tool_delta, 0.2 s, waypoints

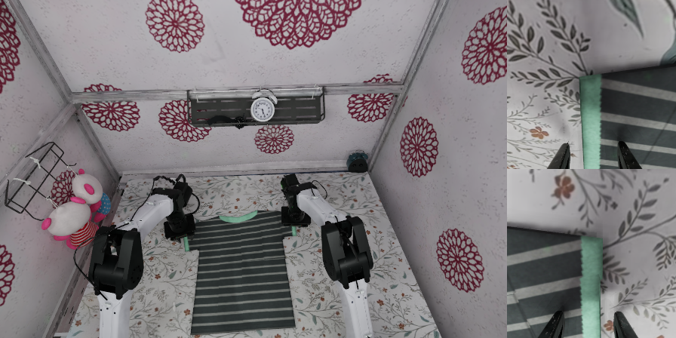R 136 869 531, 1 99 15, 100 -1 -4, 40. L -269 865 475, 0 100 -1, 95 0 32, 40. Camera 887, -1 72 69, 100 2 0

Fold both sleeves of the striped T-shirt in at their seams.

R500502500500500500460 L500499500500500500460
